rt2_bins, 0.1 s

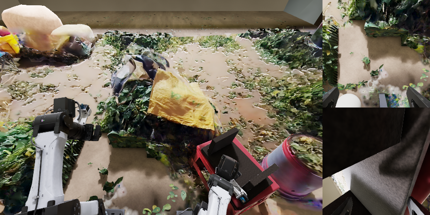R 188 -388 290, 42 -54 -73, -34 65 -68, 76. L 269 278 502, 45 1 -89, 0 -100 -1, 95. Camera -105 -60 1061, 70 2 -71, 2 -100 -1

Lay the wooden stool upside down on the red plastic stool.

0 129 127 145 137 131 129 52 128 128 128 128 128 128 0
